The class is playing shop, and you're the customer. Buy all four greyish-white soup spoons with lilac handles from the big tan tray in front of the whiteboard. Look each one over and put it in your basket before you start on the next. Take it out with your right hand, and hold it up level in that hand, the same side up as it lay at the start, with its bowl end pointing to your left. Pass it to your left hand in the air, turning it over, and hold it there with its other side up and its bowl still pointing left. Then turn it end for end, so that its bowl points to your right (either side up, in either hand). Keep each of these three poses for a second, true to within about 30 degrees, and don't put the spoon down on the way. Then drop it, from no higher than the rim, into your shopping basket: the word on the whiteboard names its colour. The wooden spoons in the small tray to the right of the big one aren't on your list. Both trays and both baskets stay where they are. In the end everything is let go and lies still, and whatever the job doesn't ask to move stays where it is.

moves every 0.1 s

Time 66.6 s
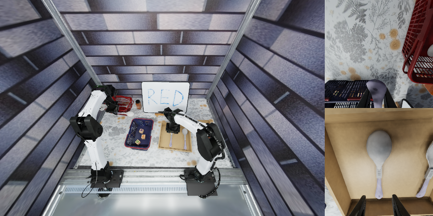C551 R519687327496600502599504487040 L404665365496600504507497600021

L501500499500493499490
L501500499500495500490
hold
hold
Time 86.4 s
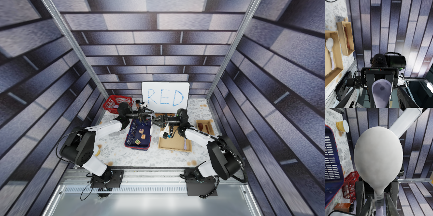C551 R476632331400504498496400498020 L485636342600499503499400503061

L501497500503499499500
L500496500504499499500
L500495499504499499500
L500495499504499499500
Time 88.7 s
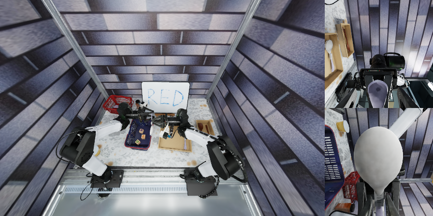C551 R476633331400504498496400499020 L485635342600498504498400500052

L500500500500500500460
L500500500500500500460
L500500500500500500478
L500500500500500500479
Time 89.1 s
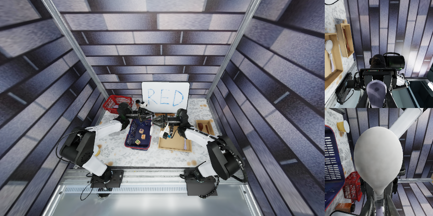C551 R476633331400505498495400499020 L485635342600498504498400500022

L500500500500500500479
L500500500500500500479
R500499500501500500521
R500499500501500500521
R500499500501500500517
hold
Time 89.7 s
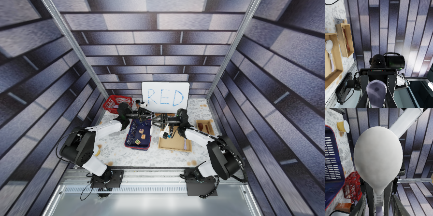C551 R476633331400505498495400499040 L485635342600498504498400500022

hold
hold
R511499500 L497500500
R522499500 L494500500
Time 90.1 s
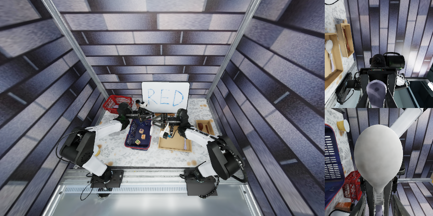C551 R478633332400505499495400499040 L485635342600498504498400500022

R535500499495507499500 L484501500505501507490
R541498495491513498500 L474500501510501513490
R542496491488517497500 L467500502514502518490
R541497494486519497500 L466502499515504520490
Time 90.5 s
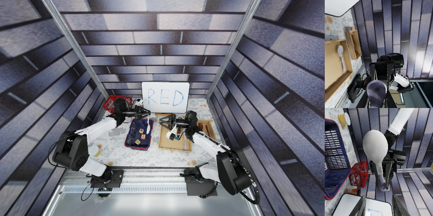C551 R489633331401506510494400504040 L479634344600506507507401490022

R539506499482521496500 L466514495512506522490
R538514502479522496500 L463524491510508524490
R537518502477523496500 L460526492510509525490
R537519501477523496500 L459530494509509526490
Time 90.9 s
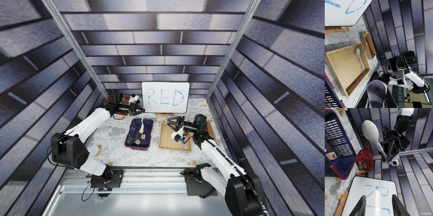C551 R504633331406513532494402520040 L468633347596526509527409467022

R536520501476523496500 L458532493508510526490
R534522500476523497500 L460531490507511525490
R533526500475522497500 L462528490507513523490
R532527499475522497500 L463525492507513522490
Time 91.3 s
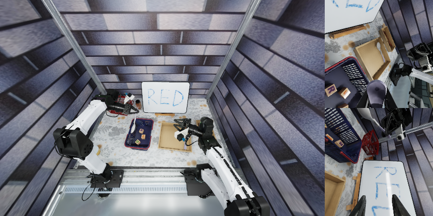C551 R516638333417523550497408538040 L456639348588547508545425452022

R532529499474521497500 L463524495507514521490
R531527498475521496500 L463523497507514521490
R529525498476521496500 L464522498506514521490
R527521498477520496500 L464522499506515521490
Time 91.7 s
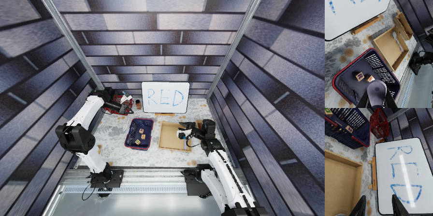C551 R526649333429540558503420560040 L444644351576564507553444436022

R526520498478519495500 L465522499505516520490
R526521498477519495500 L465522500504516520490
R523524498477518494495 L465523500504516519490
R522527498476517493495 L466522500505516519490
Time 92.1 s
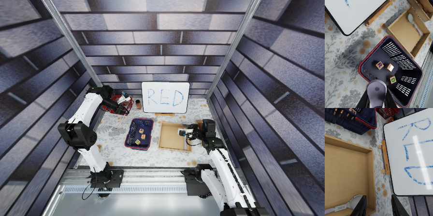C551 R534657332443558558510435575037 L434649354563578506552464422022

R520528497476515491500 L467522501505517519490
R518526497476514490500 L468521503505517519490
R515525497477512489500 L468521504503518519490
R513526496477510488500 L468522504502518519490
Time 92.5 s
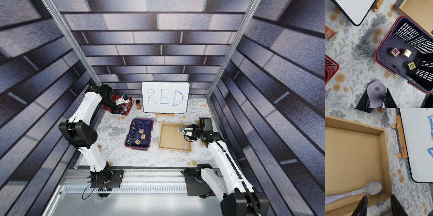C551 R540668332456576547515454588035 L424654357547588508544484411022

R511526496477509486500 L468521504501519519490
R510525496478508485500 L469521503500519519490
R509522496479506483500 L470521503499519519490
R509520496480505482500 L471521503497519519490
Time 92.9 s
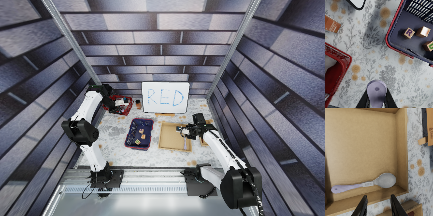C551 R542678330471591529514474596035 L415658360531595507528498404022

R507512496486504487500 L479517500496514513490
R507510495488503487500 L481516500495514512490
R506508495488502486500 L482515498494513512490
R504507497488501487500 L483514499494513511490
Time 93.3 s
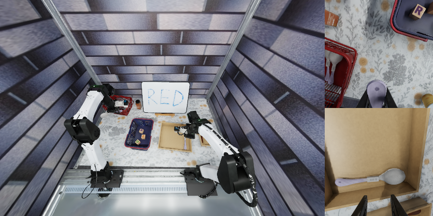C551 R544683330484598516512486598035 L409660363518598506515504401022

R503507497489501487500 L485515498493512510490
R504505495491501488500 L488514496492511509490
R503503495492500489500 L490513496492510509490
R503502496492500489500 L491513495492510508490
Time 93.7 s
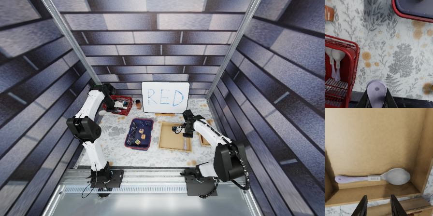C551 R544685330494599508510492599035 L405662364510599506505505400022

R503501496493500491500 L492513494492508507490
R503502495491499487500 L496512492492505504490
R504502494488497482500 L499511492492503502490
R503501495492521486500 L501510492492502501490
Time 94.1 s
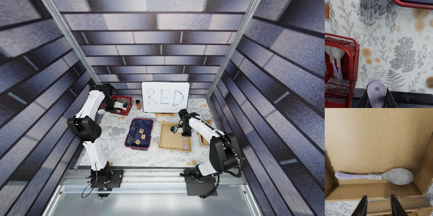C551 R544687330507600499508500600035 L403662365505600505499505400022

R504499494498545491500 L501510492492501500490
R506496492505565495500 L502510492492501500490
R505495494508574496500 L502509493493500500490
R503495496510579497500 L502505494495500500490
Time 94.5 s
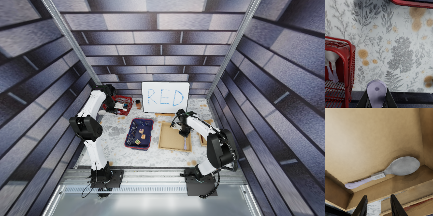C551 R546687327510599498560496580035 L403665364504600499498500400022

R502495497511581497500 L501501496
R501496497511583498500 L500498498
R501496498512583498500
R501496498508560498500
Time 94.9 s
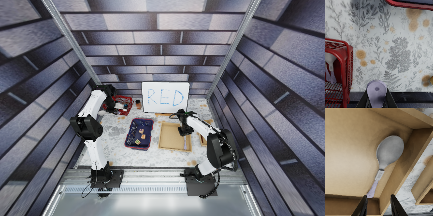C551 R546687324510599500597490524035 L403665363504600498498498400022

R501497498505538498500
R501496498502520498500
R501496499501510498500
R501496498500505499500
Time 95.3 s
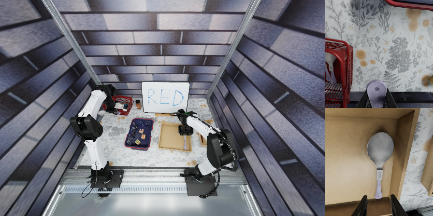C551 R546687323511599501599489492035 L403665363504600498498498400022

R501496499499503499500
R501497499
R501498499
hold
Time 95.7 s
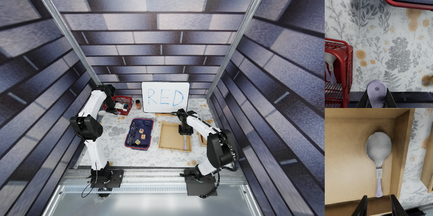C551 R546686323511599501599489490035 L403665363504600498498498400022

hold
hold
hold
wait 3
L500501500500477500490
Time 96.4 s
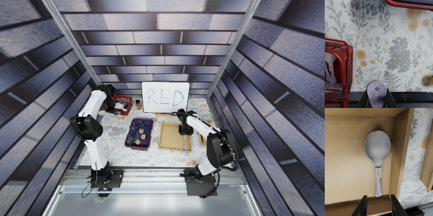C551 R546686322512599500599488490035 L403665363504600498500498400022

L500501500500455499490
L500501500500437499490
L500501500500427499490
L500501500500422499490
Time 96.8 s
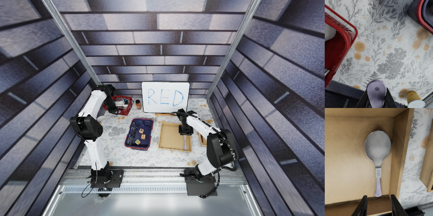C551 R546686322512599500599488490035 L404665363505600501552498415022

L500501500500420499490
L500501500500419499490
L500501500500418499490
L500501499500418499490
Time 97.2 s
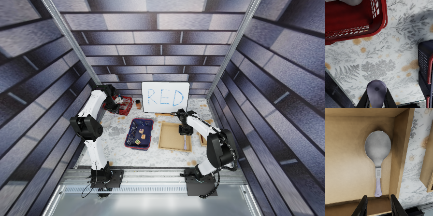C551 R546686322512599500599488490035 L404665363503600505597498475022

L501501499500417499490
L500501499500417499490
L500501499500417499490
L500501499500417499490
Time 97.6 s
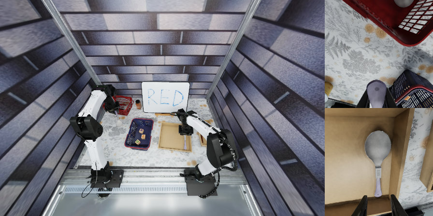C551 R546686322512599500599488490035 L405665364500600506591497542022

L500501499500418498490
L500501499500418498490
L501501499500418498490
L501501499500440499490
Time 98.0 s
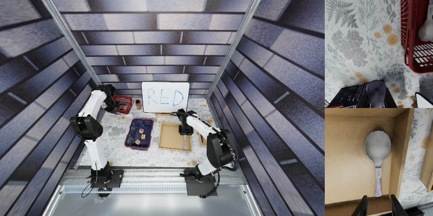C551 R546686322512599500599488490035 L404665365497600505527496596022

L501501498500462499490
L500501498500480500490
L500501497499490500490
L500500497499495500490
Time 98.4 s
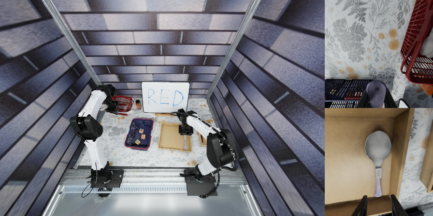C551 R546686322512599500599488490035 L404665366496600504504496600022

L500500497499497500490
L500500497
L500500497
L500500497
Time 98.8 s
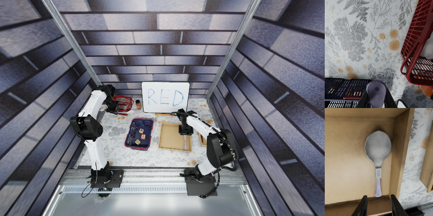C551 R546686322512599500599488490035 L404665365496600504501496600022

L500499498
L500499498
L500498499
L500498499
L500498499
hold
